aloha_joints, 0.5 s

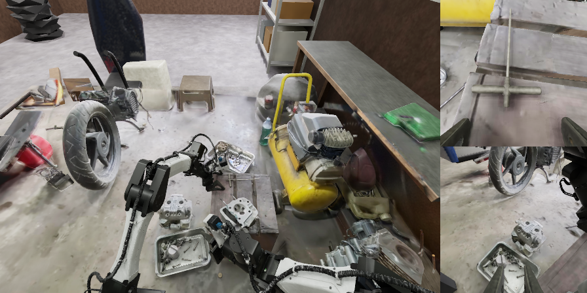R joints 63 73 20 34 8 2, 189 45 445, 55 77 -33, 82 -58 0, 20. L joints -16 137 101 -30 45 54, 472 15 334, 8 -75 -65, -98 -16 7, 87. Camera -84 -14 1118, 70 5 -71, 8 -100 1
[-0.275, 2.398, 1.761, -0.528, 0.782, 0.935, 0.93, 1.094, 1.277, 0.353, 0.587, 0.131, 0.043, 0.21]

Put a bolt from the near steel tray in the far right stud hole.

[-0.124, 1.998, 1.327, -0.527, 0.547, 0.759, 0.72, 1.094, 1.277, 0.353, 0.587, 0.131, 0.043, 0.22]
